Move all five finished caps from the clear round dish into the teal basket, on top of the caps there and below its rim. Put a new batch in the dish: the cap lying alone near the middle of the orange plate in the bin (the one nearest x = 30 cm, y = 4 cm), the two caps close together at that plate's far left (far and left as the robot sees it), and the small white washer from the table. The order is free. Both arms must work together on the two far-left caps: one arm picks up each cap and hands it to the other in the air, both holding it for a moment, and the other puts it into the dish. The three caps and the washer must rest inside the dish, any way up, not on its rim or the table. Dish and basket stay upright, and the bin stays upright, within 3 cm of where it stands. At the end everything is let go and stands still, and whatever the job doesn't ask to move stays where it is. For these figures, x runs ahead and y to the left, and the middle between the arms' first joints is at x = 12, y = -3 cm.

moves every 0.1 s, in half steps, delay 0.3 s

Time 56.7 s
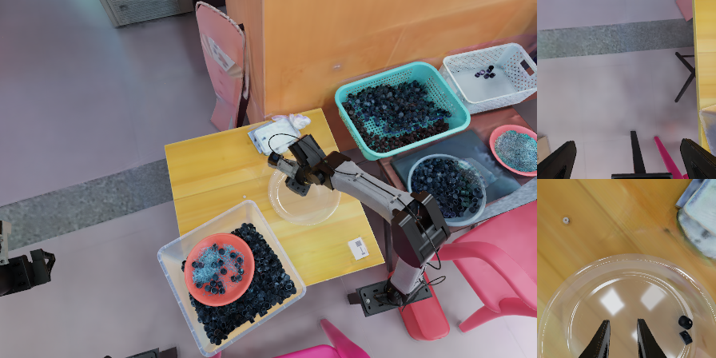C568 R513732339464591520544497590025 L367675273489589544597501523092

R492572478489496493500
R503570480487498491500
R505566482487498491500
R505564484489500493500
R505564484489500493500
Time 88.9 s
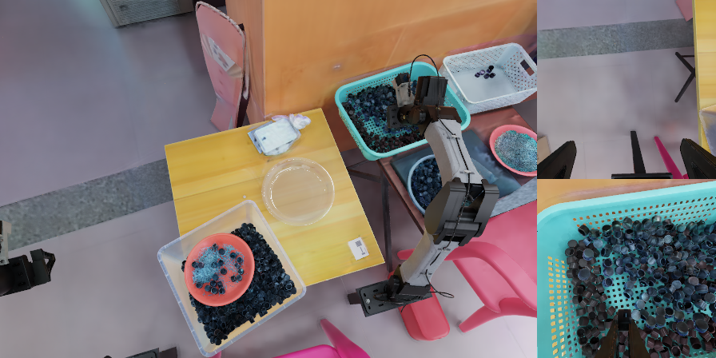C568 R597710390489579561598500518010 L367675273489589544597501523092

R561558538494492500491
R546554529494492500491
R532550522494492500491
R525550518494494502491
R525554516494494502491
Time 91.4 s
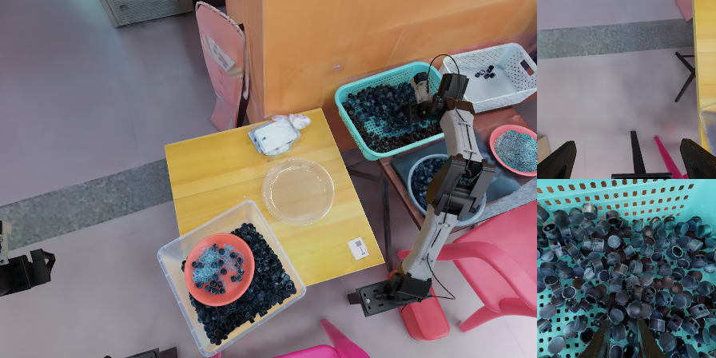C568 R617728402486581557598501522025 L367675273489589544597501523092

R500494502
R502494502
R502494502
R502494502
R500494502
R500494502
R500494502
R500494502
R500494502
R500494502
R500494502
R500494502
R500494502
R500494502
R500496502
R500494502
R500494502
R500494502
R500496502
R500496502
R500496502
R500494502
R500496502
R500496502
R500496502
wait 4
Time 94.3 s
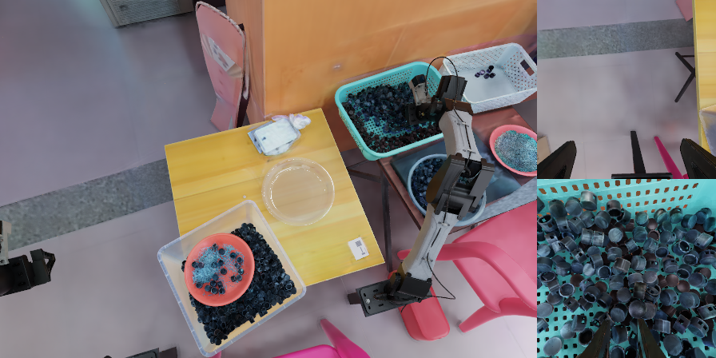C568 R617729402486581557597501523025 L367675273489589544597501523092

R483468491500490500500
R467436484498480498500
R446428476500474498500
R432428477508470495500
R413442468506468496500
R401458457502466498500
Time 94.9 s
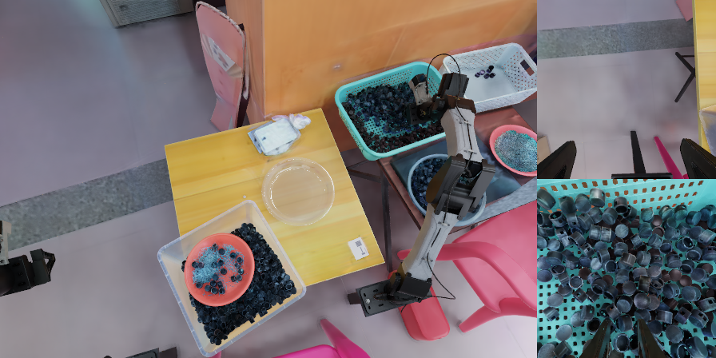C568 R616724400483583554596502527025 L367675273489589544597501523092

R400474449496468500500
R404486447494468500500
R410488446494470498500
R410484446496470498500
R408480444496470498500
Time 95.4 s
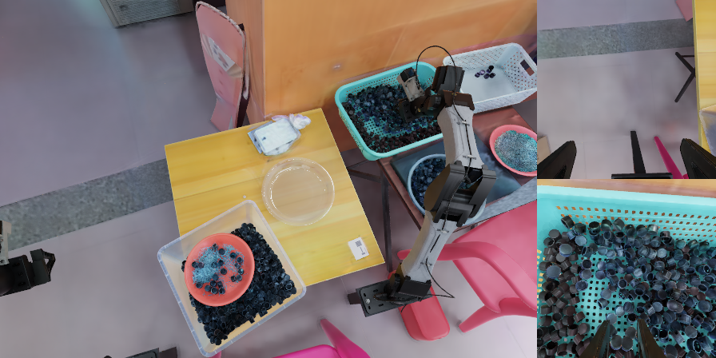C568 R600714395476581554590498543025 L367675273489589544597501523092

R410480444496470498500
R410484444496470498500
R410490442494470498500
R412494442494470500500
R410500442494470500500
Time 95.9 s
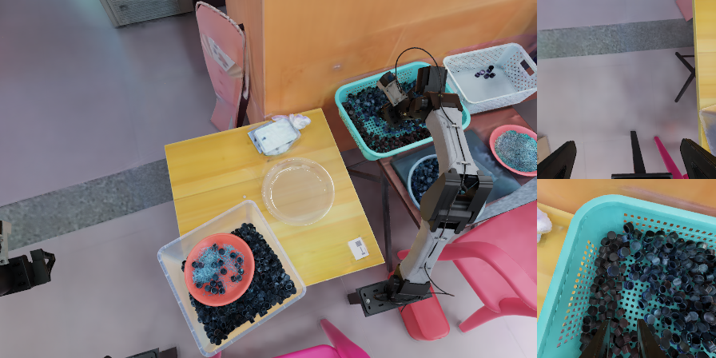C568 R584708388469582549581496558025 L367675273489589544597501523092

R409506440494470498500
R411512438494470498500
R413520438494470498500
R415526440494472498500
R418528444494472498500
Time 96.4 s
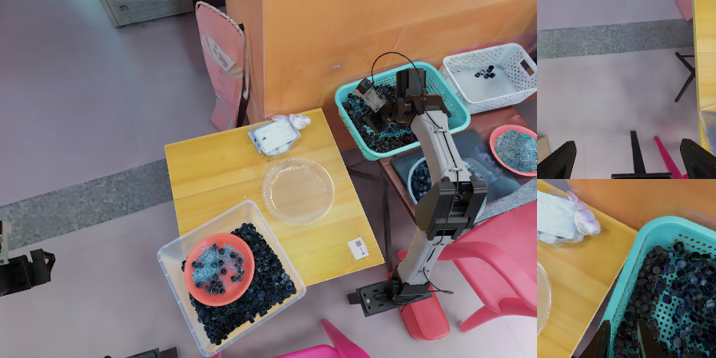C568 R566706380462582542570496572025 L367675273489589544597501523092

R418530444496472498500
R418532444496472498500
R422532443496472498500
R422532443496472498500
R422532443496472498500
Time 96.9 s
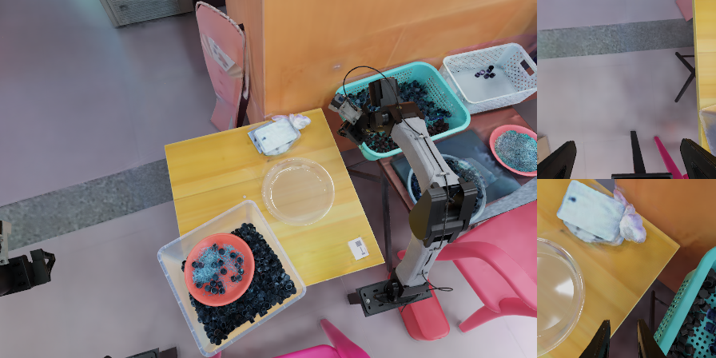C568 R550711372457584533556496582025 L367675273489589544597501523092

R422532441496472498500
R422534441496472498500
R424540441494472496500
R426542443494472496500
R426548443494472496500
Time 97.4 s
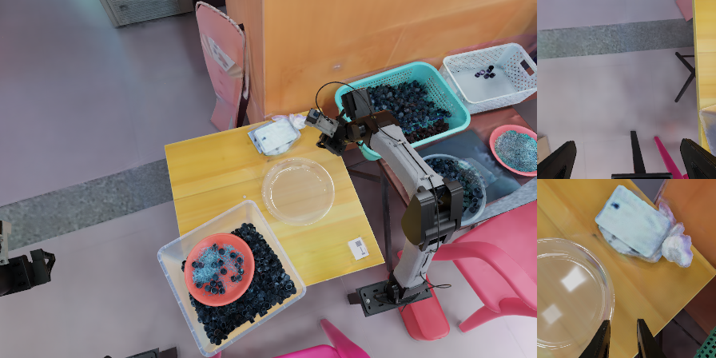C568 R534715364453584526542496591025 L367675273489589544597501523092

R426558443492472495500
R428568441487472493500
R428576441487472491500
R428570445487472493500
R426560449492472495500
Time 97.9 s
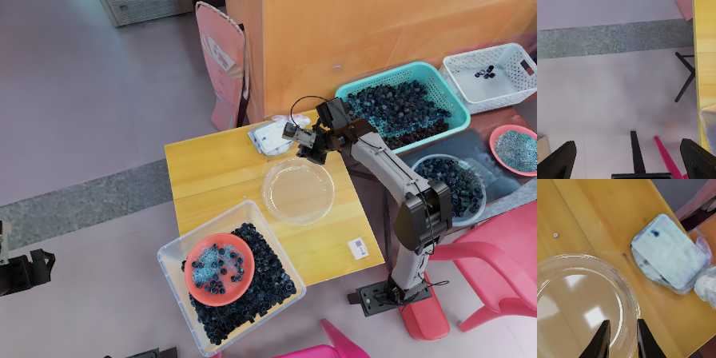C568 R518717356449584519525494597025 L367675273489589544597501523092

R424552453494472494500
R421546456496472496500
R421544456496472496500
R422548453494472496500
R424550451494472494500
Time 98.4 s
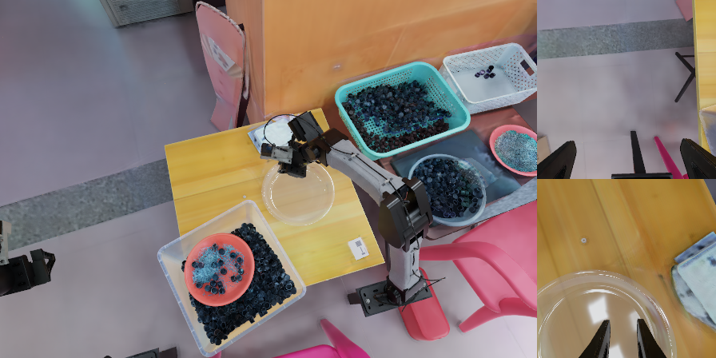C568 R503726347450586508509496600025 L367675273489589544597501523092

R434548453494474494500
R449542460494478494500
R464538467494482496500
R472538474494484496500
R472542472494484496500
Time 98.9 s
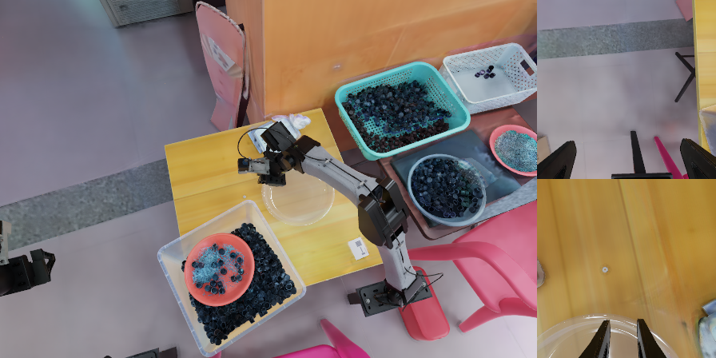C568 R488731341450587500493496600025 L367675273489589544597501523092

R474546472492486495500
R476548470492490495500
R482544473492492497500
R486540477494494496500
R489540481494496496500
